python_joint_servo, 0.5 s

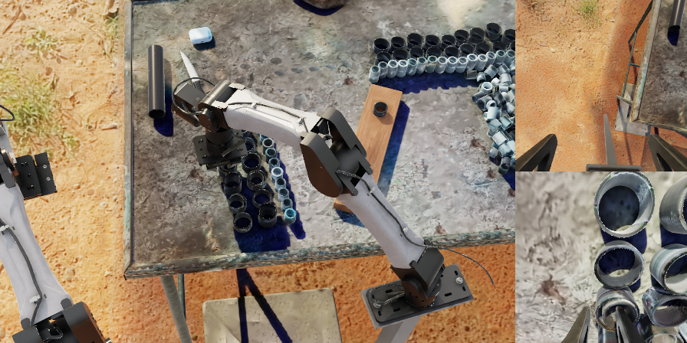R joints 39 139 124 -70 4 40, 387 -9 32, 9 0 -100, -3 -100 0, 27. L joints 13 78 98 -83 6 10, 281 362 295, 46 1 -89, 3 -100 0, 92. Camera -361 130 1255, 50 -15 -86, -28 -96 0
right.servo_j([0.681, 2.426, 2.156, -1.216, 0.073, 0.704])
right.gripper.move(0.027)
left.servo_j([0.229, 1.354, 1.717, -1.453, 0.104, 0.179])
left.gripper.move(0.092)

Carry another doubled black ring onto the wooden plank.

right.servo_j([0.681, 2.426, 2.156, -1.215, 0.073, 0.699])
right.gripper.move(0.015)
